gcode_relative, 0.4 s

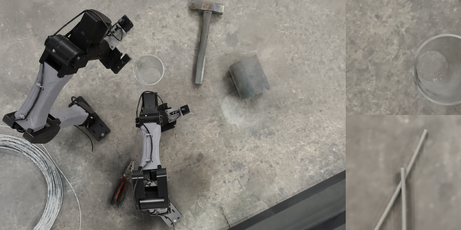R 275 9 24, 45 -22 -87, -37 -93 4, 15. L 274 273 313, 45 1 -89, 0 -100 0, 92. Camera 241 -27 1134, 3 4 -100, 76 -65 0

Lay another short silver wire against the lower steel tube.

T1 G91 G1 X-0.8 Y-1.4 Z-0.8 A0.0 B0.0 C0.0 S16.1
